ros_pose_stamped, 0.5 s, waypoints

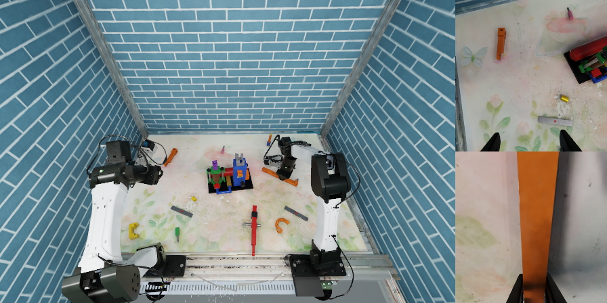R 404 -250 16, 2 0 -100, 86 -51 1, 18. L 279 321 262, 59 -14 -79, -24 -97 0, 55. Camera -123 35 861, 64 0 -77, 0 -100 -1
right_pose: {position: {x: 0.4040, y: -0.2501, z: 0.0160}, orientation: {x: 0.869, y: 0.495, z: 0.006, w: 0.004}}
right_gripper: {position: 0.0178}
left_pose: {position: {x: 0.2788, y: 0.3215, z: 0.2615}, orientation: {x: 0.939, y: -0.115, z: 0.321, w: 0.037}}
left_gripper: {position: 0.0549}

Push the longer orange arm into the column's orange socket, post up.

right_pose: {position: {x: 0.4038, y: -0.2501, z: 0.0154}, orientation: {x: 0.869, y: 0.495, z: 0.006, w: 0.005}}
right_gripper: {position: 0.0486}
left_pose: {position: {x: 0.2790, y: 0.3215, z: 0.2616}, orientation: {x: 0.939, y: -0.115, z: 0.321, w: 0.037}}
left_gripper: {position: 0.0556}
